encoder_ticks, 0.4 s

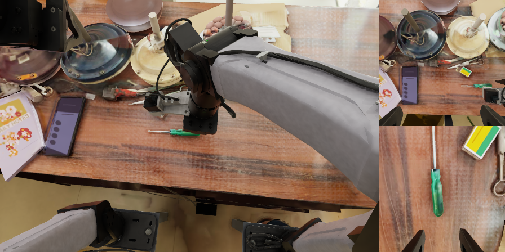R joints 39 100 71 -55 -5 -51, 249 26 72, 2 14 -99, 100 0 2, 43. L joints 13 76 98 -84 6 10, 273 247 308, 47 1 -88, 2 -100 0, 92. Camera 59 4 546, 35 8 -93, 10 -99 -4
2492,3186,2857,1427,1991,1468,43,2195,2911,3159,1097,2120,2165,92

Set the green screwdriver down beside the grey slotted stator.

2500,3195,2855,1432,1975,1465,42,2195,2911,3159,1097,2120,2165,92
